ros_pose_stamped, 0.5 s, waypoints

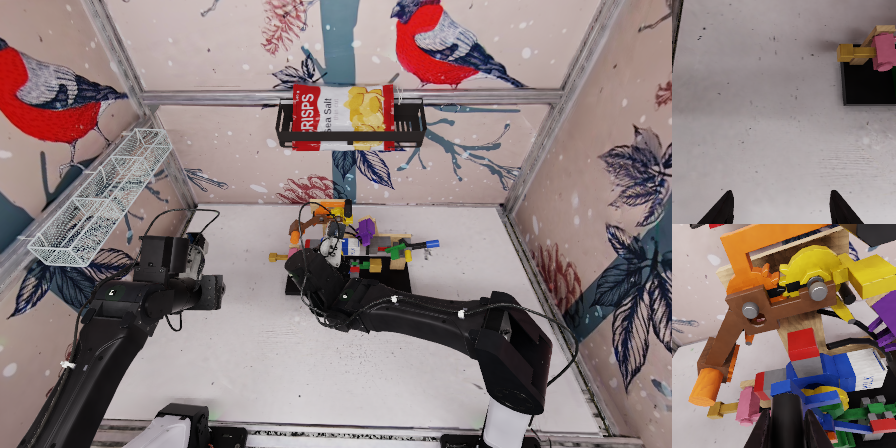R 355 50 224, 94 8 -32, -2 -95 -30, 21. L 250 295 216, 60 1 -80, 1 -100 0, 59. Camera -120 -6 802, 70 4 -72, 3 -100 -2
right_pose: {position: {x: 0.3555, y: 0.0503, z: 0.2239}, orientation: {x: -0.808, y: 0.096, z: -0.569, w: 0.119}}
right_gripper: {position: 0.0207}
left_pose: {position: {x: 0.2497, y: 0.2946, z: 0.2156}, orientation: {x: -0.949, y: -0.004, z: -0.316, w: 0.001}}
left_gripper: {position: 0.0592}

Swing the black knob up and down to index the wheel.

right_pose: {position: {x: 0.3509, y: 0.0551, z: 0.2234}, orientation: {x: -0.809, y: 0.092, z: -0.567, w: 0.123}}
right_gripper: {position: 0.0196}
left_pose: {position: {x: 0.2488, y: 0.2943, z: 0.2176}, orientation: {x: -0.948, y: -0.002, z: -0.318, w: 0.001}}
left_gripper: {position: 0.0596}
